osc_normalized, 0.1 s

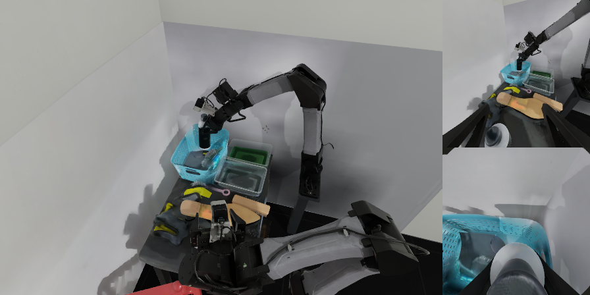R 470 -300 106, 69 13 -71, 10 -99 -9, 47. L 275 165 225, 42 -90 -14, -91 -42 -4, 85. Camera 156 517 821, 20 -70 -69, -96 -28 0

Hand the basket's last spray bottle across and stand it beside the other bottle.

[-0.012, 0.006, 0.067, 0.000, 0.000, 0.000, 0.91, 0.009, -0.089, 0.014, 0.007, 0.002, -0.010, -0.87]
